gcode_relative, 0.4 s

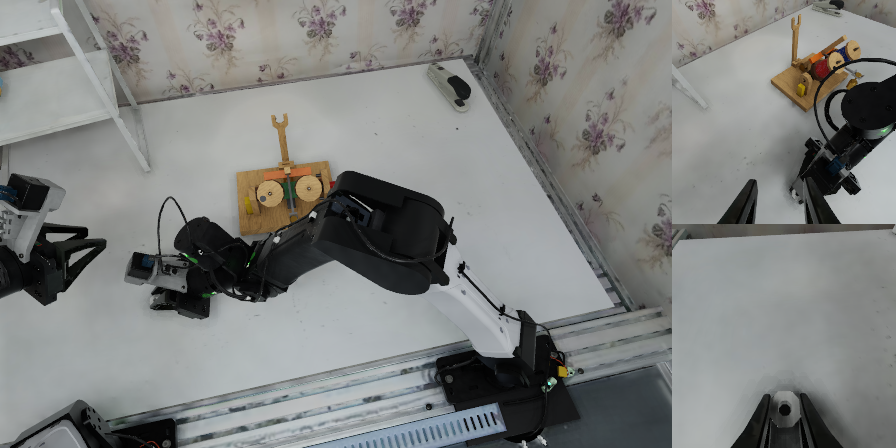R 230 226 20, 9 86 -50, 99 -11 -1, 21. L 245 258 206, 60 -60 -53, -71 -71 0, 34. Camera -115 -8 712, 52 -12 -84, -21 -98 0

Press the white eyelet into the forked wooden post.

T1 G91 G1 X5.7 Y-23.2 Z39.9 A1.7 B-3.5 C1.0 S0.0
T2 G91 G1 X22.8 Y-54.2 Z47.3 A-11.1 B13.1 C-6.8 S38.9
